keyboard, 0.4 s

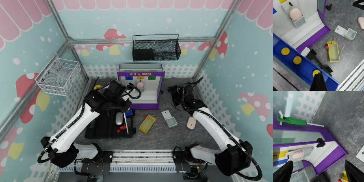R 246 642 485, -16 59 79, 46 75 -47, 89. L -52 570 362, 41 79 46, 74 0 -67, 0. Camera 881, 0 78 62, 100 1 0

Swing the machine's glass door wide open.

R> d1 r17 w38 k5 e3 j9 L> a55 s3 q9
